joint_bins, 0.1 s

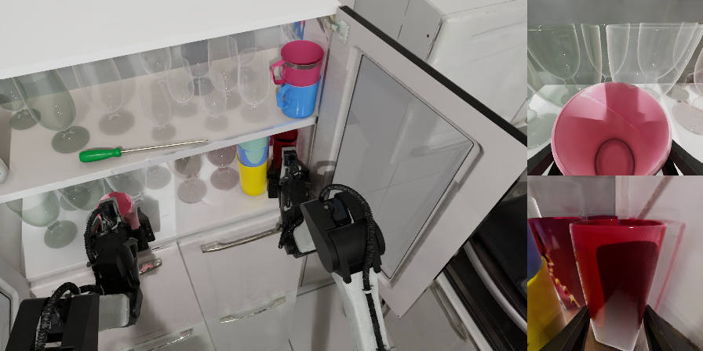R joints 0 136 63 69 15 1, 574 -280 67, 97 -25 -6, -25 -97 1, 57. L joints -15 122 54 56 -14 -3, 532 142 87, 98 -1 -20, -1 -100 -1, 87. Camera -30 -9 866, 58 -20 -79, -33 -94 0

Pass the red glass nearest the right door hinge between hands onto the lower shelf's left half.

128 126 125 129 128 128 138 127 125 125 128 127 128 235
